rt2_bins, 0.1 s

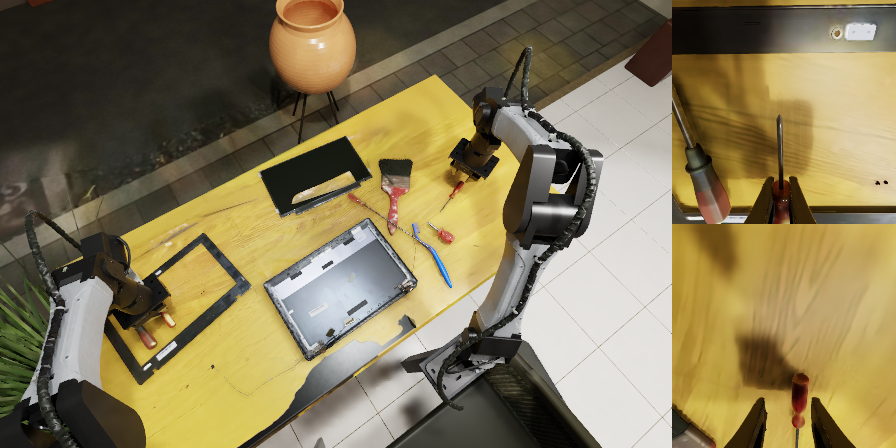R 339 -554 41, 5 -5 -100, -94 -33 -3, 34. L 442 228 28, -3 0 -100, 20 -98 -1, 12. Camera 117 -23 792, 34 -22 -91, -54 -84 0

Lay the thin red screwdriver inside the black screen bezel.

0 126 129 124 131 130 128 161 127 129 122 128 131 128 255
